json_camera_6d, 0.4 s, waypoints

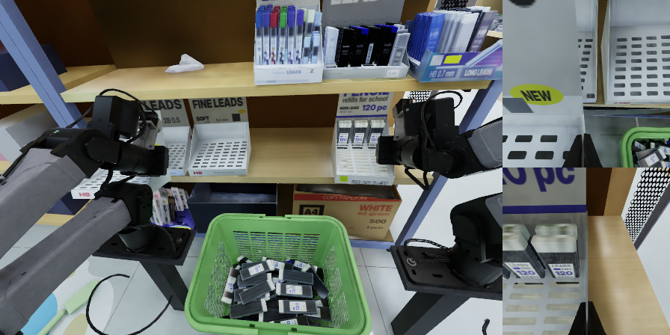R 362 -52 578, 21 -17 96, 98 3 -21, 2. L -230 -7 571, 10 9 99, 99 0 -10, 3. Camera 405, -8 -79 -61
{"right": {"position": [0.362, -0.052, 0.578], "rotation": [-0.011, -0.986, -0.169, 0.977, 0.026, -0.212], "gripper": 0.002}, "left": {"position": [-0.230, -0.007, 0.571], "rotation": [0.012, -0.996, 0.093, 0.995, 0.003, -0.103], "gripper": 0.003}}

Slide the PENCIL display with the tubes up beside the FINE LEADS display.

{"right": {"position": [0.308, -0.084, 0.581], "rotation": [0.064, -0.947, -0.315, 0.969, 0.135, -0.208], "gripper": 0.000}, "left": {"position": [-0.225, -0.022, 0.565], "rotation": [0.010, -0.999, 0.051, 0.991, 0.003, -0.135], "gripper": 0.000}}
